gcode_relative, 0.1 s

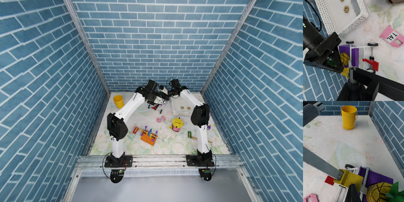R 492 -11 194, 15 84 -53, 99 -15 5, 0. L 400 16 250, 43 -44 -79, -70 38 -60, 16. Camera -138 74 864, 65 -1 -76, -1 -100 1

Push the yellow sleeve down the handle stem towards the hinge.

T1 G91 G1 X-4.9 Y-10.0 Z-4.4 A-0.5 B-1.6 C0.3 S0.0
T2 G91 G1 X0.0 Y0.0 Z0.0 A0.0 B0.0 C0.0 S0.0
